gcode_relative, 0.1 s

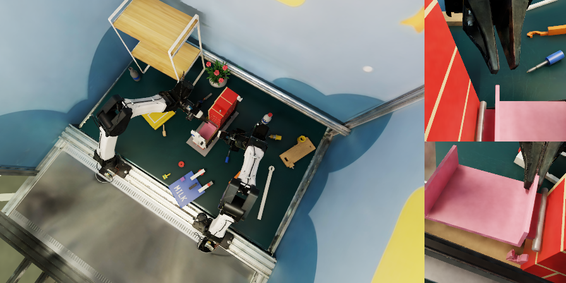R 409 -110 88, -2 84 -55, 95 19 26, 15. L 423 1 94, -3 -96 -27, -98 8 -18, 3. Camera 183 -180 1007, 18 11 -98, 53 -84 1

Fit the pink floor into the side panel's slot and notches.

T1 G91 G1 X0.0 Y0.0 Z0.0 A0.0 B0.0 C0.0 S16.2
T2 G91 G1 X0.7 Y0.3 Z-1.9 A0.1 B0.6 C0.0 S0.0
